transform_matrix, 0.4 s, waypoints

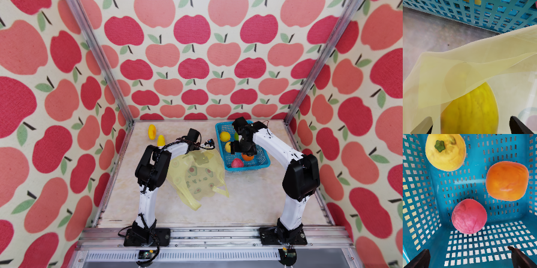R 366 -155 146, 18 -2 -98, -6 -100 1, 83. L 418 40 38, 21 -52 -83, -92 -39 1, 81. Camera -115 58 891, 64 0 -77, -1 -100 -1
right matrix: 0.983 -0.058 0.175 0.366 -0.055 -0.998 -0.023 -0.155 0.176 0.013 -0.984 0.146; gripper: 0.083
left matrix: 0.326 -0.923 0.205 0.418 -0.760 -0.385 -0.523 0.040 0.562 0.014 -0.827 0.038; gripper: 0.081

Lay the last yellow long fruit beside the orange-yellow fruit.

right matrix: 0.979 -0.059 0.197 0.364 -0.057 -0.998 -0.016 -0.153 0.198 0.004 -0.980 0.161; gripper: 0.084
left matrix: 0.351 -0.911 0.217 0.421 -0.761 -0.412 -0.501 0.042 0.546 0.011 -0.838 0.026; gripper: 0.080
